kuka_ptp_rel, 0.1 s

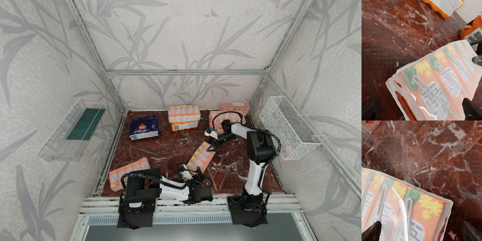R joints 7 118 78 -53 -48 -61, 342 -137 62, -12 74 -66, 88 -22 -41, 93. L joints -87 104 50 -20 -59 -111, 163 -9 70, 86 -10 -50, 24 -79 56, 93. Camera -116 57 901, 64 0 -77, -1 -100 -1

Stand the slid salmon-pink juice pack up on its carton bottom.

L: PTP_REL {A1 0.02, A2 0.02, A3 -0.07, A4 0.12, A5 0.01, A6 0.06}
